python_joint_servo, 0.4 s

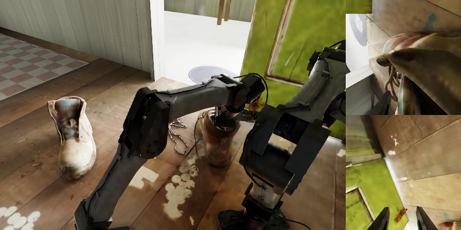R joints -52 64 76 -68 12 102, 140 -459 265, 17 -55 -82, -32 76 -57, 39. L joints -65 129 125 -59 -32 48, 311 -212 170, 64 -11 -76, -73 23 -65, 40. Camera -260 44 639, 79 -11 -61, -13 -99 0
right.servo_j([-0.916, 1.123, 1.325, -1.182, 0.209, 1.783])
right.gripper.move(0.039)
left.servo_j([-1.126, 2.249, 2.175, -1.031, -0.551, 0.841])
left.gripper.move(0.040)

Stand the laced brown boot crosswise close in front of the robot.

right.servo_j([-0.916, 1.123, 1.325, -1.182, 0.210, 1.783])
left.servo_j([-1.137, 2.195, 2.058, -0.919, -0.602, 0.853])
left.gripper.move(0.000)
